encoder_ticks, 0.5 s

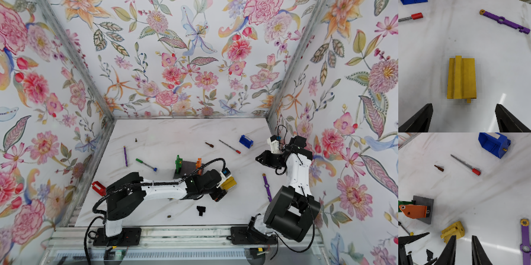R joints -31 82 65 -59 -37 -16, 299 -361 180, 48 42 -77, -2 -87 -49, 20. L joints -68 114 73 -4 -5 -7, 209 -173 82, 35 -62 -71, -86 -51 2, 78. Camera -120 -61 901, 64 0 -77, -1 -100 0
1699,2976,2788,1378,1627,1863,20,1275,3347,2876,2004,1991,1964,78

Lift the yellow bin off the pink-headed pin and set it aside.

1697,2965,2794,1374,1613,1864,20,1274,3354,2870,2008,1981,1964,79
